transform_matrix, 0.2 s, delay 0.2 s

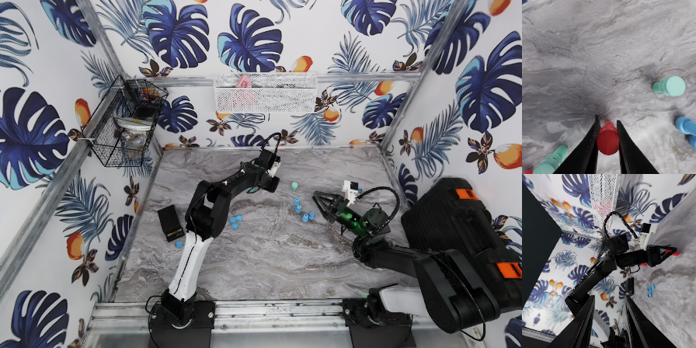R 297 -132 233, 63 76 12, 26 -6 -96, 40. L 490 7 45, 41 -29 -86, -51 -86 4, 25. Camera -130 45 881, 63 0 -77, -1 -100 -2
right matrix: 0.729 0.261 0.632 0.297 -0.642 -0.060 0.765 -0.132 0.238 -0.963 0.124 0.233; gripper: 0.040
left matrix: 0.751 -0.514 0.415 0.490 -0.427 -0.857 -0.289 0.007 0.504 0.040 -0.863 0.045; gripper: 0.025

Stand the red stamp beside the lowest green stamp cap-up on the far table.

right matrix: 0.732 0.254 0.632 0.297 -0.640 -0.061 0.766 -0.132 0.233 -0.965 0.118 0.231
left matrix: 0.744 -0.515 0.427 0.493 -0.440 -0.857 -0.268 0.009 0.504 0.012 -0.864 0.038; gripper: 0.019
